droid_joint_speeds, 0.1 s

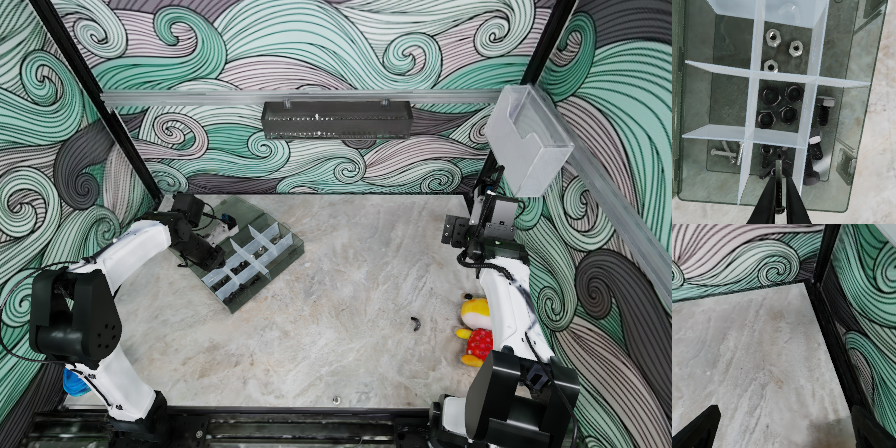R joints -14 78 66 -27 -3 -2, 400 -400 245, 76 -15 -64, -20 -98 0, 92. L joints -5 103 79 -51 10 27, 385 241 115, 24 -21 -95, -57 -82 4, 7. Camera -109 -85 866, 64 1 -76, 1 -100 -1

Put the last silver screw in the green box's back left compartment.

[0.00, 0.00, 0.00, 0.00, 0.00, 0.00, 0.00, 0.31, 0.22, 0.33, -0.24, 0.05, 0.39, 1.00]
